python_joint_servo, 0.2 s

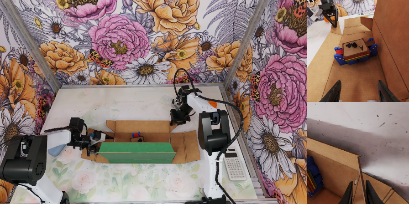R joints 8 125 100 -65 -22 -1, 408 -186 59, -5 37 -93, 14 -92 -37, 21. L joints -2 100 47 -26 69 88, 278 137 90, 3 -93 -36, -99 2 -15, 55. Camera -119 -69 897, 63 -1 -77, -2 -100 0
right.servo_j([0.132, 2.189, 1.748, -1.132, -0.385, -0.011])
right.gripper.move(0.021)
left.servo_j([-0.036, 1.739, 0.812, -0.459, 1.206, 1.537])
left.gripper.move(0.055)

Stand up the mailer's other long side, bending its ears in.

right.servo_j([0.141, 2.221, 1.780, -1.103, -0.364, -0.021])
right.gripper.move(0.020)
left.servo_j([-0.037, 1.740, 0.812, -0.469, 1.185, 1.544])
